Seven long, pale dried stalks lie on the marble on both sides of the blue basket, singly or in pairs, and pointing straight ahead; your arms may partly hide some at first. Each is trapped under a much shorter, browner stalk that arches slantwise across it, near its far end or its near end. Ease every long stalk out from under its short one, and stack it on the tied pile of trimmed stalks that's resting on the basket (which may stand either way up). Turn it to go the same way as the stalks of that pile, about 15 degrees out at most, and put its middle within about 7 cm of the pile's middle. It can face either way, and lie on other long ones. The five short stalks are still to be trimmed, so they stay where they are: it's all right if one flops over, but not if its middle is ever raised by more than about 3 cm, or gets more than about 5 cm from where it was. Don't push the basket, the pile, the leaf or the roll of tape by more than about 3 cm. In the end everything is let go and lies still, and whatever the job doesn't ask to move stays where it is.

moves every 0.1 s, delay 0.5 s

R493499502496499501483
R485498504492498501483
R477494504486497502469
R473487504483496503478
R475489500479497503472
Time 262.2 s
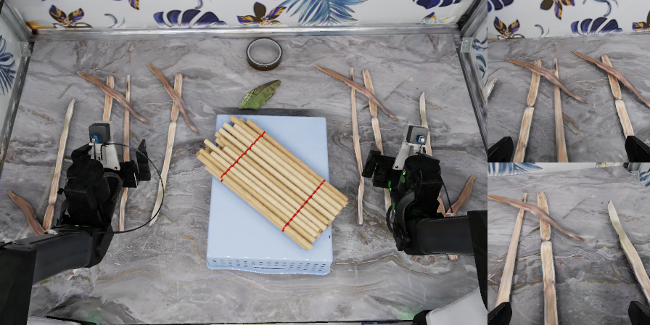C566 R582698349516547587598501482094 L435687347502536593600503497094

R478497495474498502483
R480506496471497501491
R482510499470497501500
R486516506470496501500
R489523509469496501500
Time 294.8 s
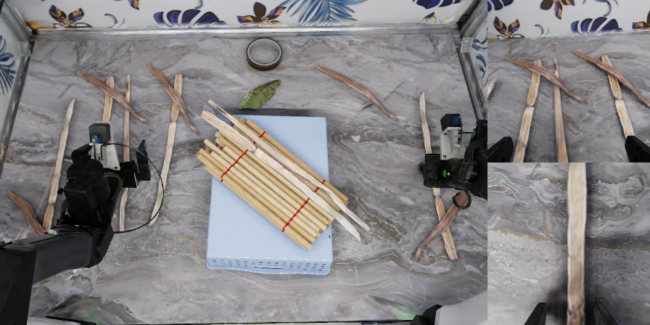C566 R604707342502588547600499498040 L435687347502537593600504497094

R500504501500500499484
R500503501500500499495
R499503500500500500494
R499503499
R499503498499500500494
R499502498499500500494
R499495498501500500486
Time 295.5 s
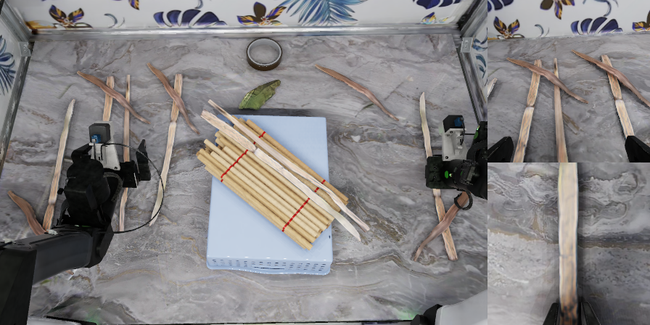C566 R605708342503588547600499497018 L435687347502537593600504497094

R499487498502500500487
R499487501503500500487
R499488504504500500490
R500488511504500500490
R501488517505500500490
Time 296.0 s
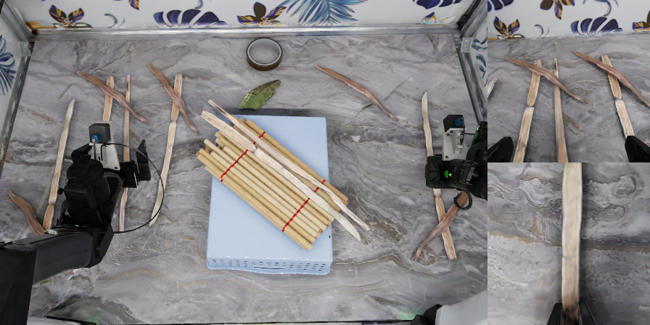C566 R605708343503588548600498497014 L435687347502537593600504497094

R501488527506500499490
R503488535506501499490
R504487540507501499490
R502488540506501499490
R503488540506501499490
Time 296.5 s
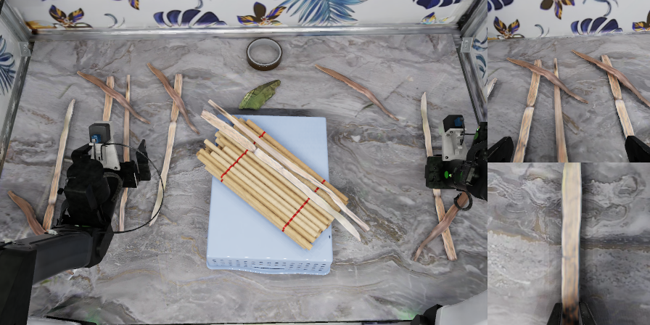C566 R605708343502588548600499497014 L435687347502537593600504497094

R503487540507502499490
R503489538505502499490
R503488537505502499490
R503488531504502498490
R502489526503502499490
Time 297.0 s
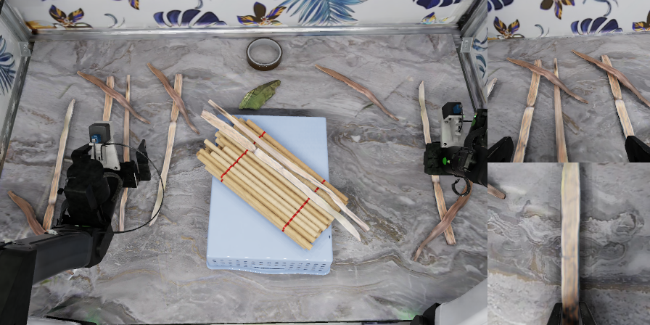C566 R605707352502586550600499498014 L435687347502537593600504497094

R502490522502502499490
R502491521
R501491519
R500492513
R500488514502502499490
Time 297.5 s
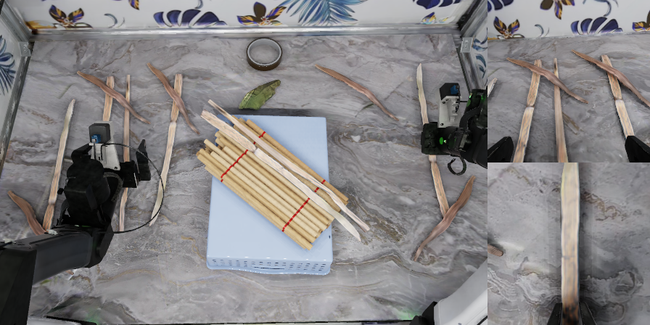C566 R606707363502584554600499498014 L435687347502537593600504497094

R501484515504502499490
R501484515504502499490
R501486512503501499490
R500489510
R500490509
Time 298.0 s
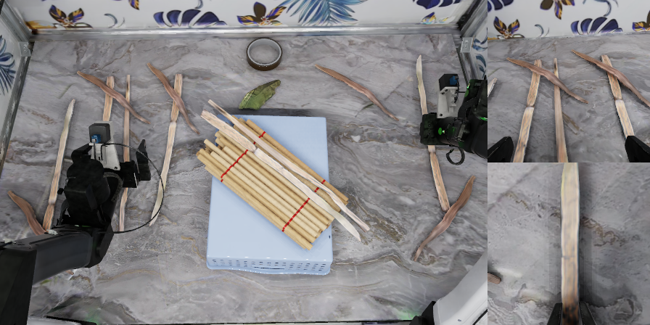C566 R606706369502584554600499497014 L435687347502537593600504497094

R500491508
R500492507
R500493506
R500496503
hold
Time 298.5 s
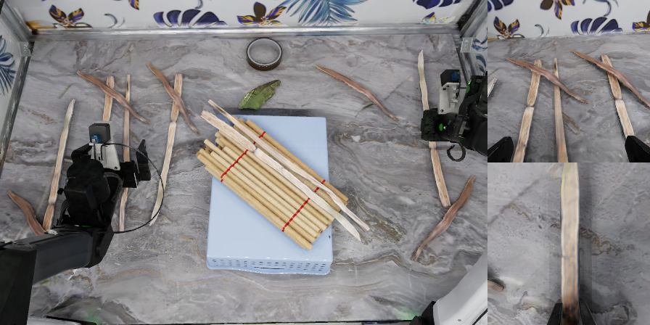C566 R606705371502583556600499497014 L435687347502537593600504497094

hold
hold
hold
hold
R490492500
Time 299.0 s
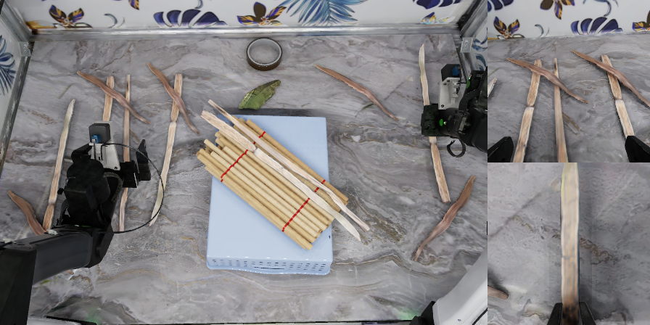C566 R606703373503582557600499497014 L435687347502537593600504497094

R480484500
R469478494499500500490
R464471489
R465465484500501499490
R477473483
R472475475497501500490
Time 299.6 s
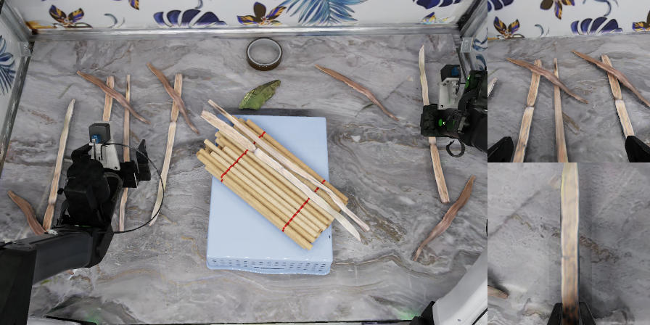C566 R605703372503583556600499496014 L435687347502537593600504497094

R465475467495499500490
R455467461495494500490
R448459460496488500490
R456464463497486500490
R464474465497486500490
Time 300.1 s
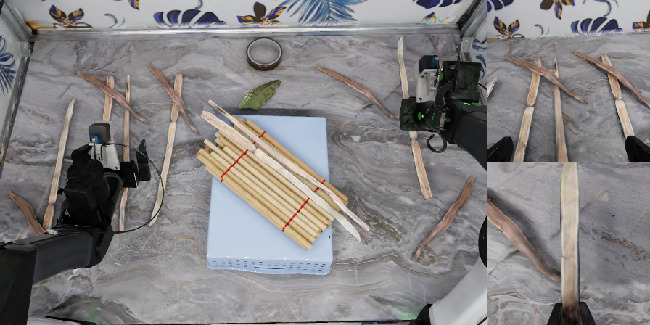C566 R591694371502583556600498499014 L435687347502537593600504497094

R468479468497486499490
R477486475498489499490
R474485476499487500490
R471483476499485500490
R464481474500483500490
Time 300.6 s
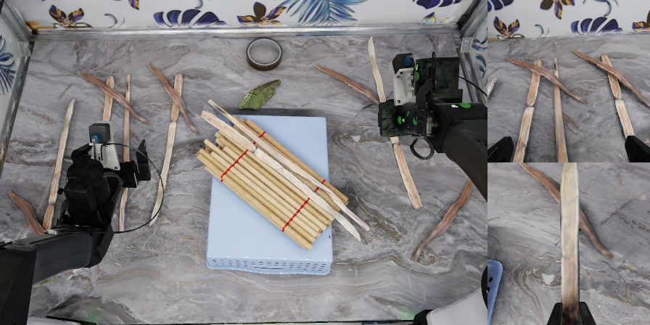C566 R573680360496584554599498511014 L435687347502537593600504497094

R471482479501486501490
R471481480502486501490
R470481479502485501490
R464480477502482501490
R471482482502485501490
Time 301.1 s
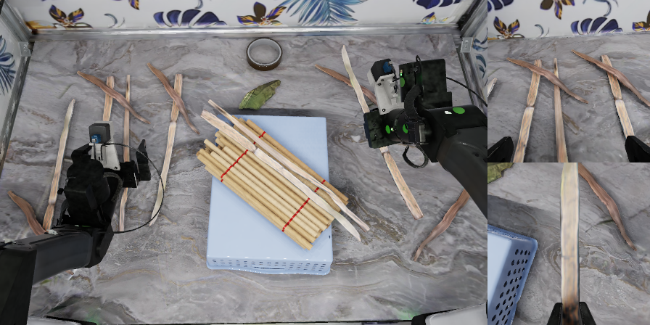C566 R562675352489586550597498526014 L435687347502537593600504497094

R471482482502486502490
R469484480502486501490
R463484476502484501490
R469484481503486502490
R471484482503487502490
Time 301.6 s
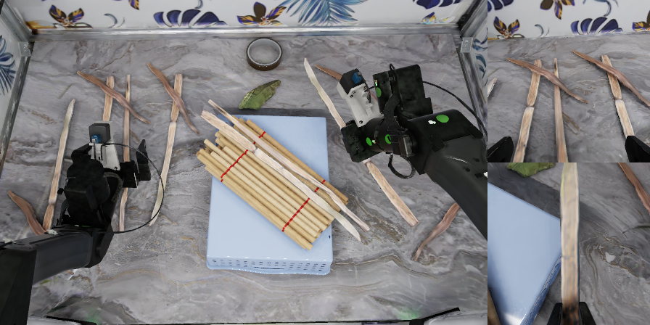C566 R548672344480587546590498543014 L435687347502537593600504497094

R470485481503487502490
R463485478503486502490
R470487482503488502490
R472490483502490502490
R471494483502491502490
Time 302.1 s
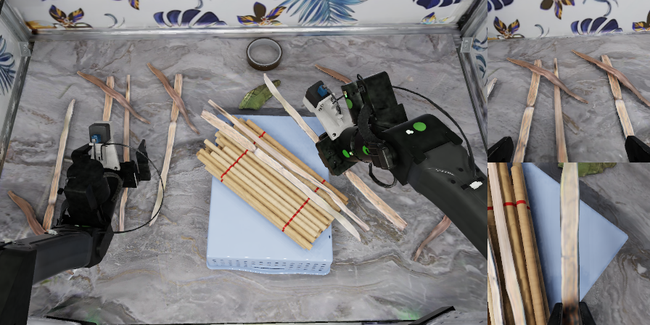C566 R535670337472587541581498558014 L435687347502537593600504497094

R468496482502491502490
R471497484502493501490
R482505493502497501490
R490510500
R494514503
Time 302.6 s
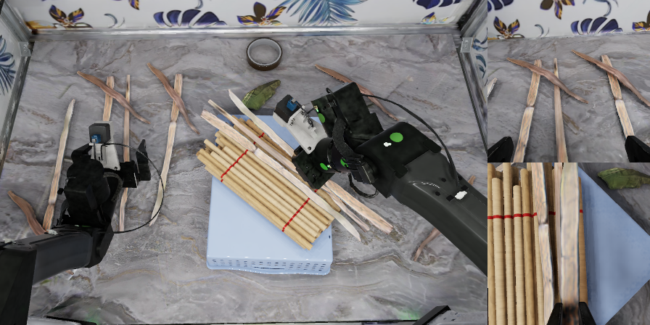C566 R523668330466587537572498570014 L435687347502537593600504497094

R496518501
R497518499
R497515499
R497510500
R498510501
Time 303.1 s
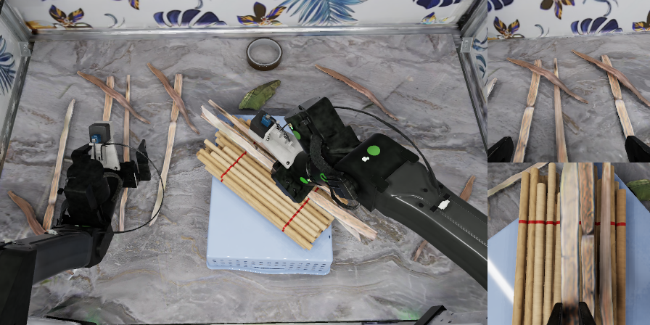C566 R514669325462586535566498575014 L435687347502537593600504497094

R499511501
R501514500
R501512499
R501509500
R500506500
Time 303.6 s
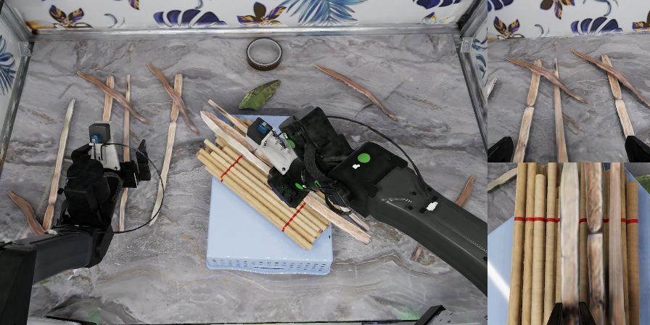C566 R513673324463586535566498575014 L435687347502537593600504497094

R500505500
R501506499
R501506499
R501505499
hold
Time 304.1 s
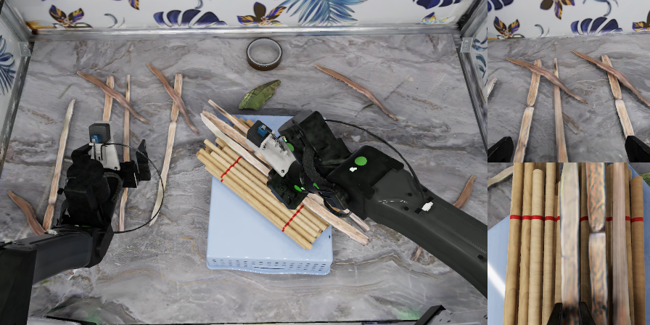C566 R513675324462586535566498575014 L435687347502537593600504497094

hold
hold
hold
hold
R501499499500500500514 L509501501495500500483
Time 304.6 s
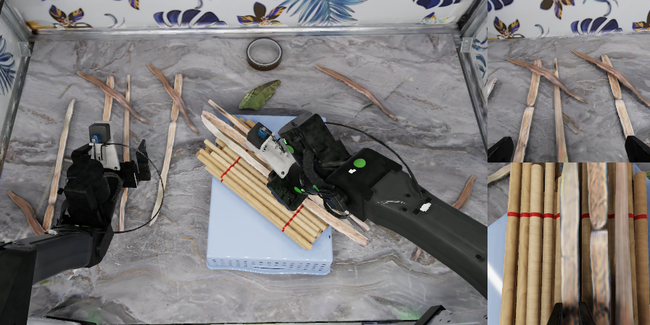C566 R513677324462586535566498575014 L435687347502537593600504497094

R501499499500500500513 L517503502491500500483
R504489501500500500511 L526506500484500500471
R507478502 L527507497479499500479
R520473506500503500500 L521511494477498500472
R531468511501505501500 L514517492476497501482
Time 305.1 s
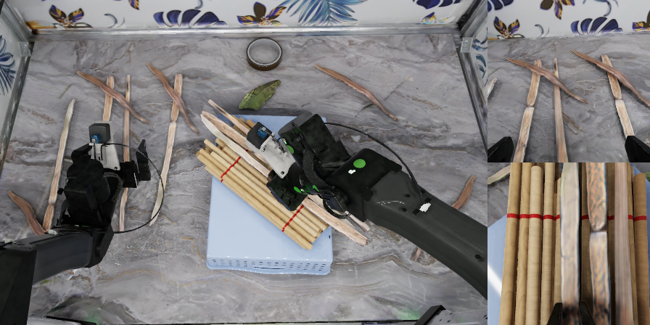C566 R513677324462585536566498575014 L435687347502537593600504497090

R540469512501507501500 L510521490476497502491
R542475511500508500507 L509521494476497502500
R541480509499508500507 L510521498477498502500
R541484509499508500505 L509522501477498502500
R542487509499510500505 L509522502477499502500
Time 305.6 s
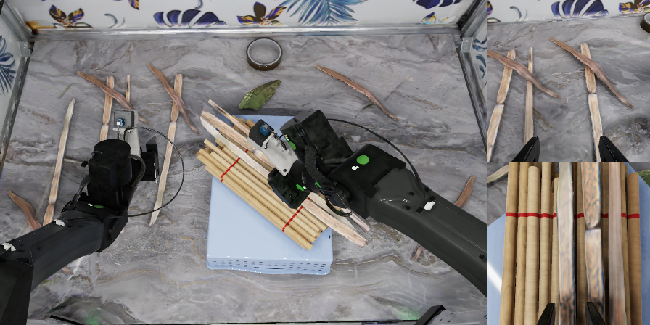C566 R515675325464586536568498574026 L447687349506552585600502492046

R542487509500511501500 L510521504477500501500
R542488510500511501500 L511520505477500501500
R542490510500512501500 L510522505479500501500
R542493509499512500500 L508525503482500501500
R541493509499513500500 L507528502484500501500
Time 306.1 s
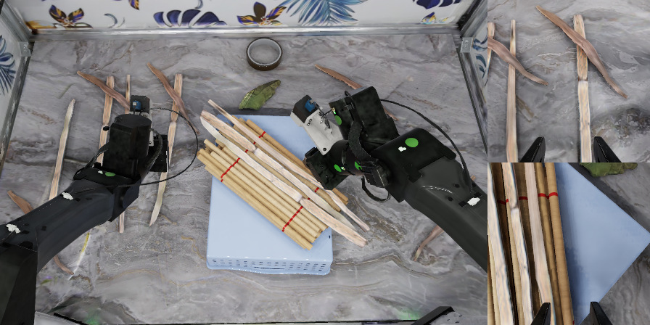C566 R533670332471587540578498562033 L452691351504570571600501494041

R542493509500513500500 L504528498488500501500
R543494510500514500500 L502526497492500500500
R543494512500514500500 L501524495495500500500
R543495513500514500500 L501521496496500500500
R543496514499515500500 L500521496497500500500
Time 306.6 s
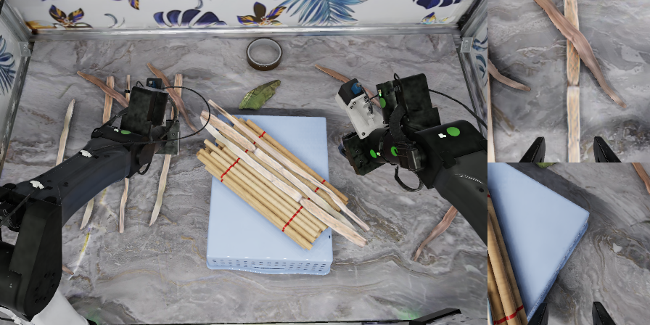C566 R551669338480587544589498545036 L456696358504583556600500493041

R543497515499515500500 L500520495497500500500
R544498516499514500500 L499516495497500500500
R544499516499513500500 L500513495
R541499515500512500500 L500510495
R529497511500508500500 L499510495497500500500
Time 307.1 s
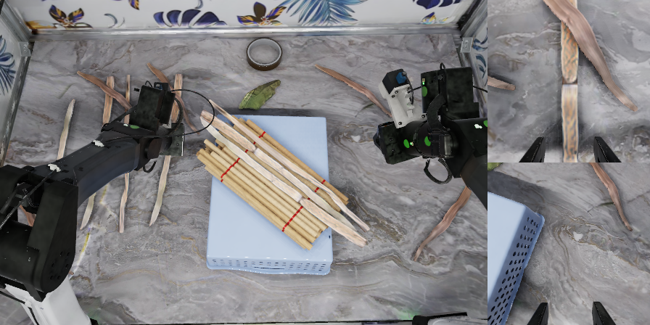C566 R568669342489588547596498527036 L457703358504586550600500493041

R524497510501506500500 L499511494497499500500
R521496511502504500500 L499511494497499500500
R522497511502504500500 L499510494497500500500
R519497511502503500500 L499507496
R515495511 L500502498
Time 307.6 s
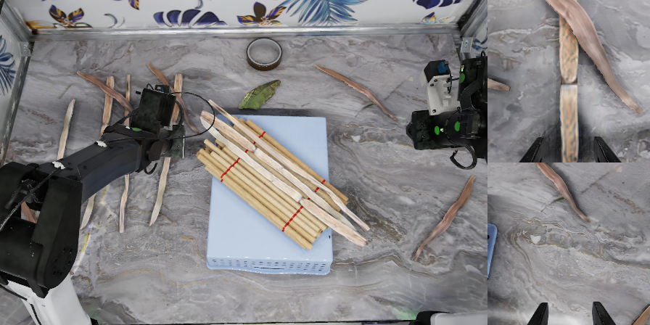C566 R585672347498589545600498509036 L457705359504586550600500493041

R512494511
R511494510502500500500
R510495509
R510495509502500501500
R510495508
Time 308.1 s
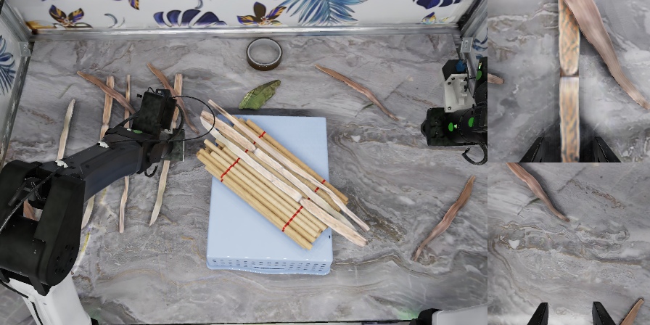C566 R592674349501590545600498502036 L457708357504587548600500493041

R507494508
R504493507
R502492507503499500500
R502492506
R502493506
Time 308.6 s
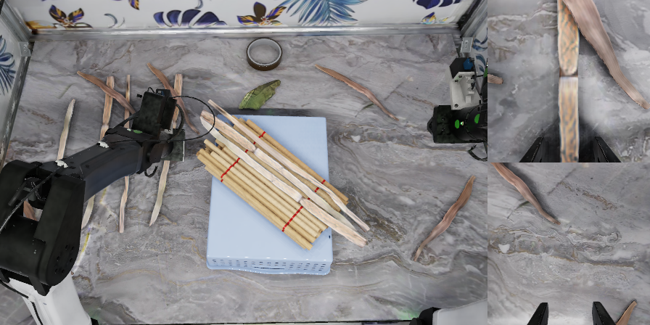C566 R596674351502590544600498499036 L457708357504587548600499493041

R501493506
R501493505
R501495504
hold
R500502500
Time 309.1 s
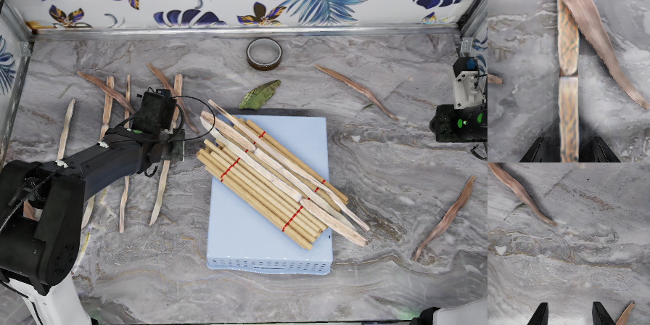C566 R597675351503589545600498499036 L457708357504587548600499493041

R500502499
hold
hold
hold
L499502500
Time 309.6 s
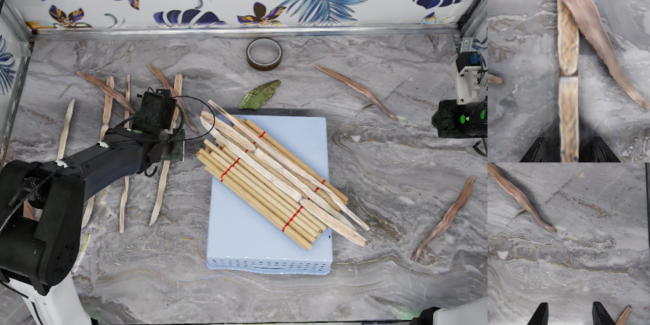C566 R598672353502588547600498500036 L457708357504587548600499493041

L499504500
L500504500
L500504499
L500504499
L500504499
L500504499
L500504499
L500504499
L500504499
L500503499
L500503499
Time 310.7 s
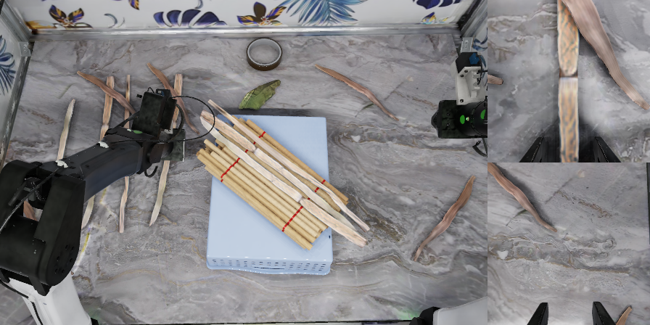C566 R598673353502588547600498500036 L457708357504587549600499493041

L500503499
L499503499
L499503499
L500503499499500500479
L500503499499500501479
L499503498499500501484
L499502497498500501495
L498502497498499501493
L499502497498500501495
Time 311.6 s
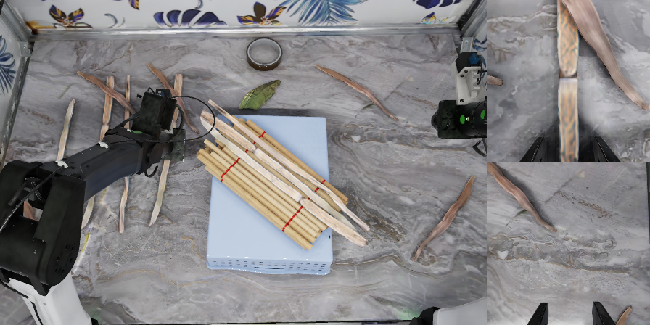C566 R598673353502588547600498500036 L457708358504587549600499493037

L498502497498500501493
L498502497498500501493
L499496497496500501486
L500491496495500501486
L500491494495500501486
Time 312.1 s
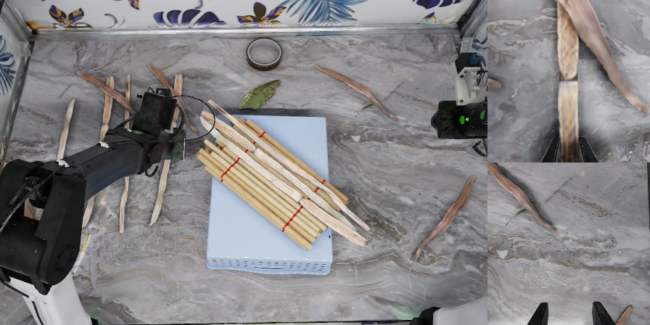C566 R598673353502589547600498500036 L457708358504587550600499493016

L499491491496500500490
L498492486
L499491483
L497491473
L497492465497500500490
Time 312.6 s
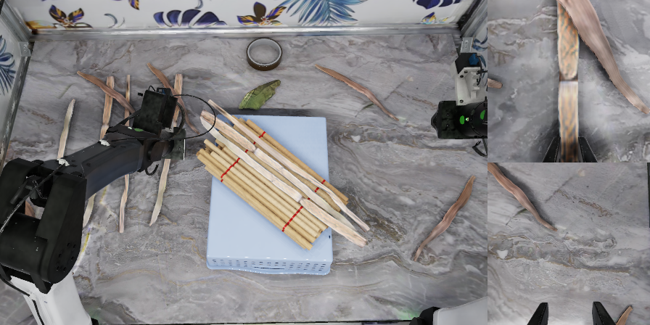C566 R598673353502589546600498500036 L457708358504588548600500493015

L498492463
L498492463
L498491463498500499490
L498492463
L498492465
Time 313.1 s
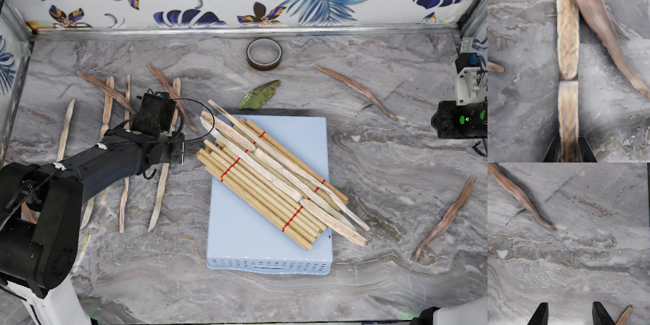C566 R598673353502589546600498500036 L456708354503589546600500493015

L499492467
L499491475
L499492478
L499492481
L499492481
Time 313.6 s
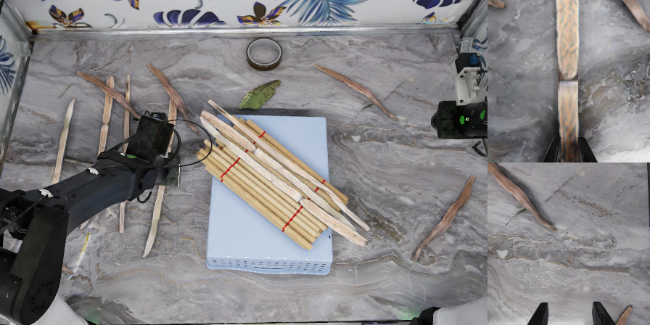C566 R598673353502589546600498500036 L455708341503590544600500493015

L500491483
L500491487
L500487486499500500490
L499483485497500500490
L500483488
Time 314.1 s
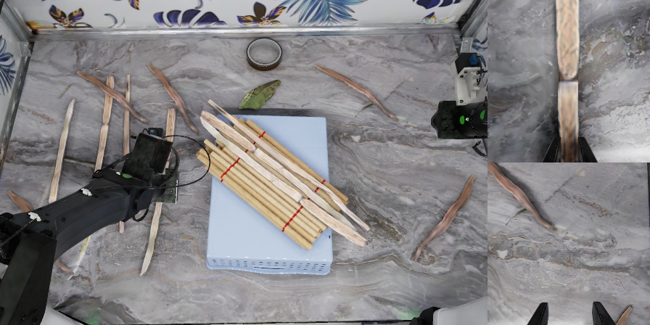C566 R598673353502589546600498500036 L454708332503590543600500493015

L501483494
L503484500502499498490
L504483503504500497490
L504483503504500497490
L504484505504500497490
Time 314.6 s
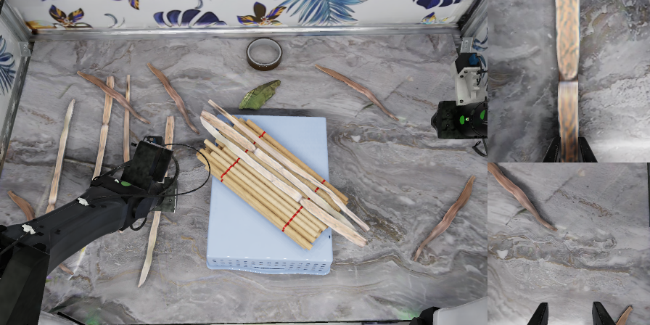C566 R598673353502589546600498500036 L454708327502592539600501493015

L505486509505500497490
L506489511506500497490
L505492511505500498490
L504494510505500498490
L503495509504500499490
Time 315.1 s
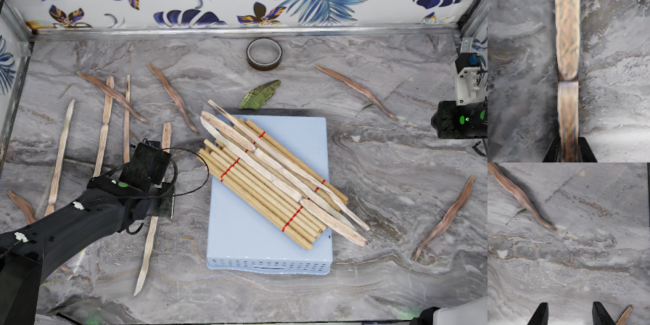C566 R598673353502589546600498500036 L453706323501594535600502493015

L502496506503500499490
L501498504
L500499502
hold
hold
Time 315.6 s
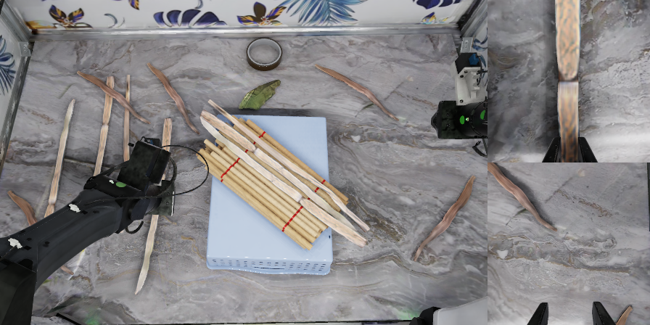C566 R598673353502588547600498500036 L454704324502593538600500493015

hold
L500489498
L501478496
L508458502499497499490
L513446507498494499490
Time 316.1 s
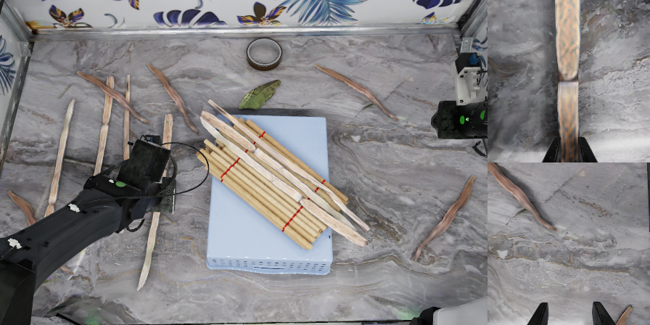C566 R598673353502588547600498500036 L454703326503592540600499493015

L519447508496486498490
L520455502494480497490
L520472493491475497490
L519485490489472498490
L520493487490470498490
L522494487492469498490
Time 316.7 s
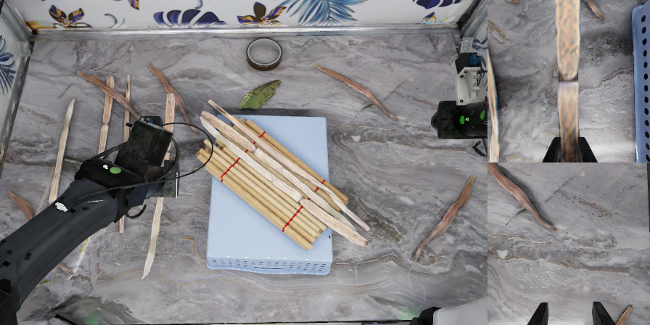C566 R598673353502588547600498500036 L460687331507589545600495495015

L510501488494476500490
L511503488495476501490
L515504487496474501490
L511505491497479502490
L517505488498478501490
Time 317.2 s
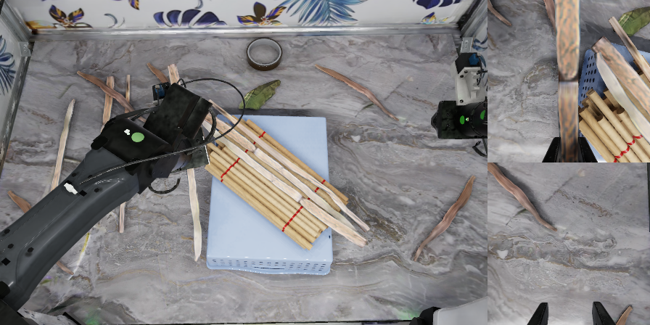C566 R598673353502588547600498500036 L475669334506588546597483519015

L516506486498476501490
L512506491499479502490
L517509488499479503490
L518510486499477503490
L518509489500479504490
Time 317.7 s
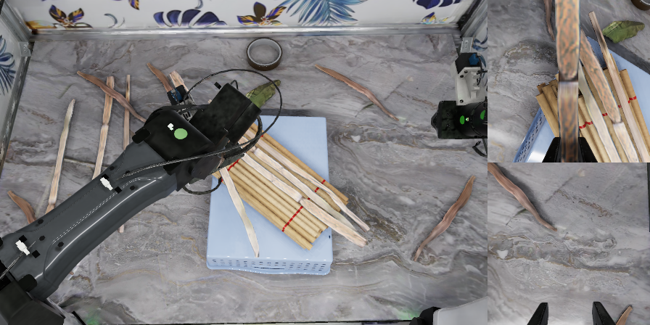C566 R598673353502588547600498500036 L487664331502589546588476542015

L520516486500481505490
L515521487499483506490
L513524489499485507490
L508523491499487507490
L499525494499490508490
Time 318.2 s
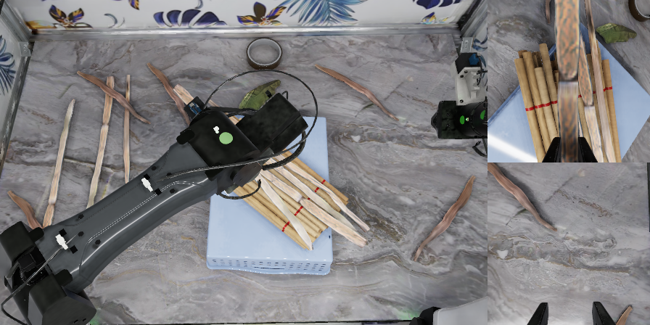C566 R598673353502588547600498500036 L500661328498588548574469560015

L492526497499493508490
L488526499499496509490
L488528499499497510490
L489527499499498509490
L490523499499499509490
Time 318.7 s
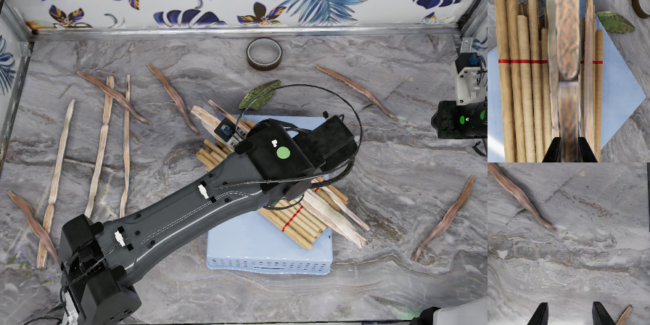C566 R598673353502588547600498500036 L512665324494587548563466570015

L490523499499499509490
L490523499499499508490
L489525498499499509490
L489523498499499509490
L489517498499500508490
